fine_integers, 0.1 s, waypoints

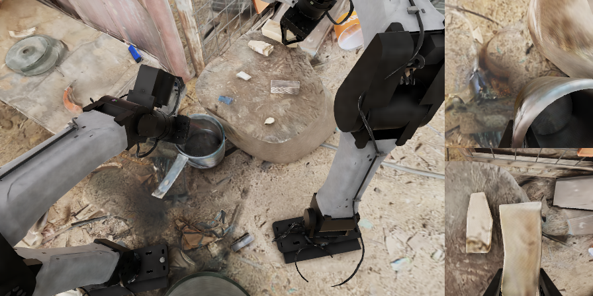R 429 -256 216, 29 14 -95, 65 -76 8, 37. L 297 52 98, 36 -21 -91, -44 -90 4, 12. Camera -12 -33 643, 40 -2 -92, -18 -98 -5
42893,-25590,21622,-28718,-10870,-4991,3678,29696,5247,9826,28732,-6551,6075,1164

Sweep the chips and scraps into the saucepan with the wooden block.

42494,-25053,21594,-28640,-11030,-4988,0,29696,5248,9826,28665,-6489,6201,0
